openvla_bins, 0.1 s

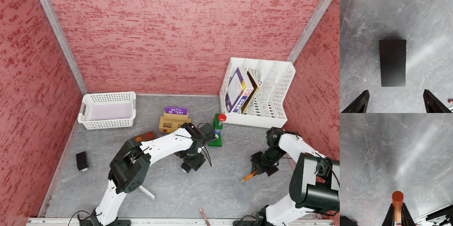R 381 272 867, -23 72 66, 49 67 -56, 12. L 86 221 863, 3 59 80, 75 52 -41, 77. Camera 884, 2 -64 -77

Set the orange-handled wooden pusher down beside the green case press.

129 121 134 126 138 139 0 128 128 128 128 128 128 213
